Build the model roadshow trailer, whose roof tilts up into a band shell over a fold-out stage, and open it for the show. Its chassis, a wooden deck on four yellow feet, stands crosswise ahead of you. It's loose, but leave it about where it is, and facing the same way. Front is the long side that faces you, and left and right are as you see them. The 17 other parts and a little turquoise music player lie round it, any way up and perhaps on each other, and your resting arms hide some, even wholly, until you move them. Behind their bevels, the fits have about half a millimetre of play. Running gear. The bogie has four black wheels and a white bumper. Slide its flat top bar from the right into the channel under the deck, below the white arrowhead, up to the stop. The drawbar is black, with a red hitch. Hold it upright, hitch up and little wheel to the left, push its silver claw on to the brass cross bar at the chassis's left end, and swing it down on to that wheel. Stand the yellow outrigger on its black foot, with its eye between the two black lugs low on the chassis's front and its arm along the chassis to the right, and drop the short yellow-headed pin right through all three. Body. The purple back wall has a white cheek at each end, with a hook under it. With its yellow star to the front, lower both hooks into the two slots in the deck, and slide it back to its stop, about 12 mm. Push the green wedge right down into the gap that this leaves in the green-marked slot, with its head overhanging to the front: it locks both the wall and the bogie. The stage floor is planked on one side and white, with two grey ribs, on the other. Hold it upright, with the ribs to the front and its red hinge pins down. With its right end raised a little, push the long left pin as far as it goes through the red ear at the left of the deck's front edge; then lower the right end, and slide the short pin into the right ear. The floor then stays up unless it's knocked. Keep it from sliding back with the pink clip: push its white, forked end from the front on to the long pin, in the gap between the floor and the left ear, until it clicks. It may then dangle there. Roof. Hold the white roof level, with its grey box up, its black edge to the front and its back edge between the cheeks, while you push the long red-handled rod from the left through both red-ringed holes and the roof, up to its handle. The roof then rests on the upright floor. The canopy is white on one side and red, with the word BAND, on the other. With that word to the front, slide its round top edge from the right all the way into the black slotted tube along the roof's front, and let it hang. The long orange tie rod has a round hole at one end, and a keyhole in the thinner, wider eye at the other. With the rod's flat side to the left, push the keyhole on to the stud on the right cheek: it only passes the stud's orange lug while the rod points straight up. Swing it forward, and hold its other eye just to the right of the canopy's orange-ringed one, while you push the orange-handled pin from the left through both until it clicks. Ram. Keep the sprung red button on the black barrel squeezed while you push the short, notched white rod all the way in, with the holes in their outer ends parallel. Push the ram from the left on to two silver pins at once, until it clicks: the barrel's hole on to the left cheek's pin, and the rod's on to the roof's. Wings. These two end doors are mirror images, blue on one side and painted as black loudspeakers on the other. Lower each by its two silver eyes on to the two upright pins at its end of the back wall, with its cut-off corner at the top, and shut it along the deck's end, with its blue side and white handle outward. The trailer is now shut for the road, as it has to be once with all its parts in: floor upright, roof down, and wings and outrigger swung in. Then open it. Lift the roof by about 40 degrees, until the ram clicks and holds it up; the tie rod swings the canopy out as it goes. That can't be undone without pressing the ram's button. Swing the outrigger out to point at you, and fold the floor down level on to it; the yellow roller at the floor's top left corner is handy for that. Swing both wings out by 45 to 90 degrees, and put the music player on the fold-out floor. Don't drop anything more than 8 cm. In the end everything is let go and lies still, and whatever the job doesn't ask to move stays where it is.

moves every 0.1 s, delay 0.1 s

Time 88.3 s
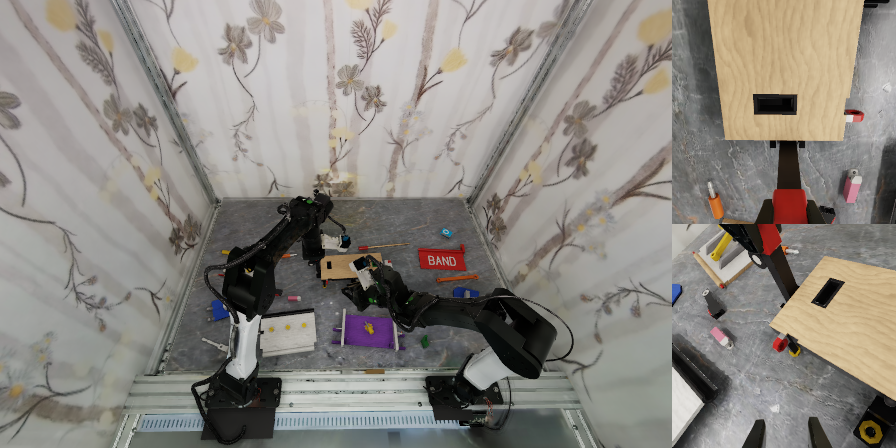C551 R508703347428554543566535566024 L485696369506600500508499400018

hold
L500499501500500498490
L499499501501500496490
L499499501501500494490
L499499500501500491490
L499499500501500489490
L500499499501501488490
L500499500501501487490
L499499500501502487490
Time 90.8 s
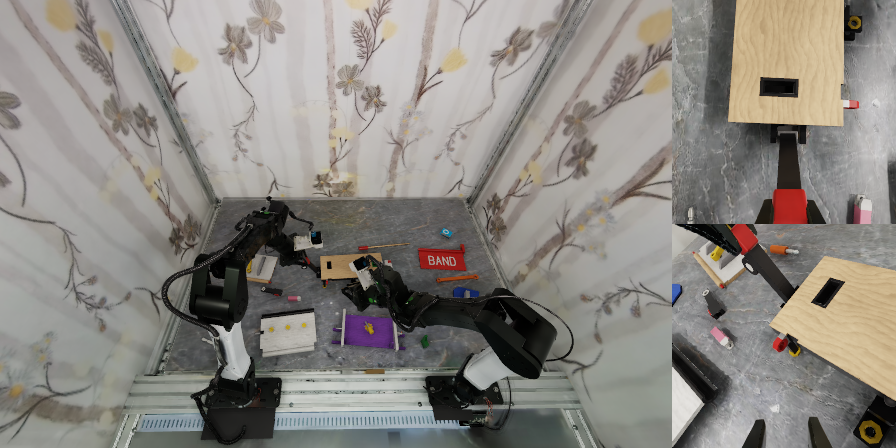C551 R508703347428554543566535566024 L475699369552585503511496401018

L497501498504503485490
L497501498504502486490
L496501498504502486490
L498500498503501488490
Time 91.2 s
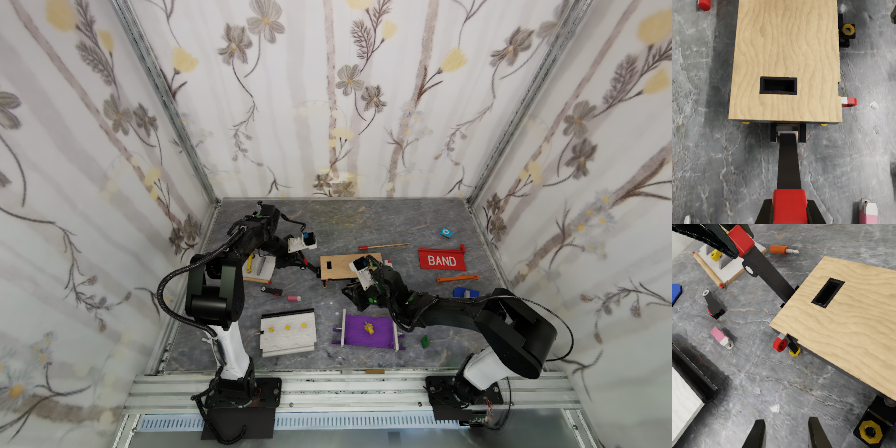C551 R508703347428554543566535566024 L474700369560580503509497400018

L498501498503501488490
L497502498503501488490
L495503498503501487490
L496503498502501488490
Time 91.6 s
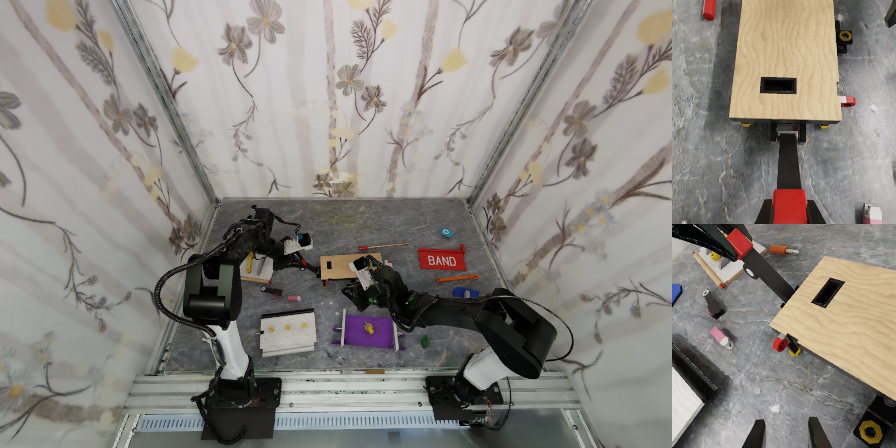C551 R508703347428554543566535566024 L473701369566575504509498400018

L496503498502501487490
L495504498502501487490
L495505498503501486490
L495506498503501486490
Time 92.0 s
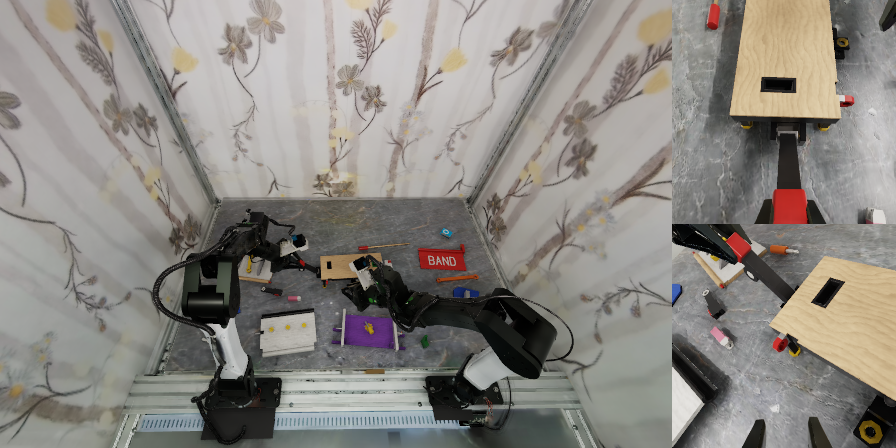C551 R508703347428554543566535566024 L471702368573569505509497400018

L494507497503501487508
L494507498503501487500
L494508497503501488500
L494508497503501489500
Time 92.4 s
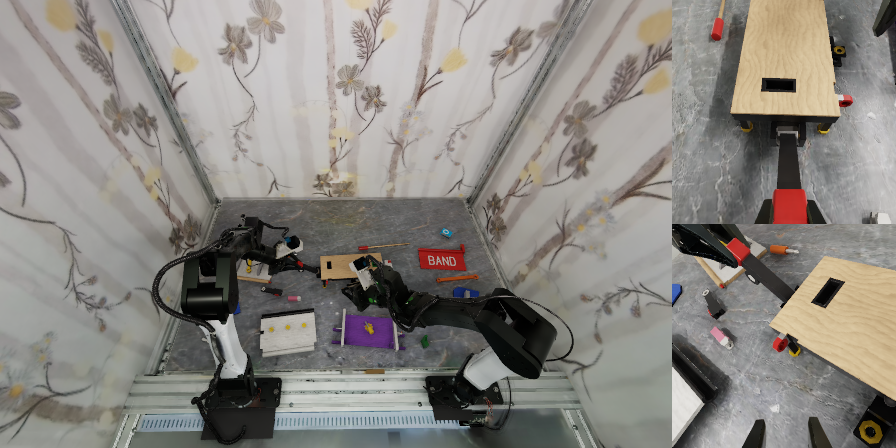C551 R508703347428554543566535566024 L470703368580560505509497400018

L494509497502501491500
L494510497502501493500
L493512497502500494500
L493513497502500496500
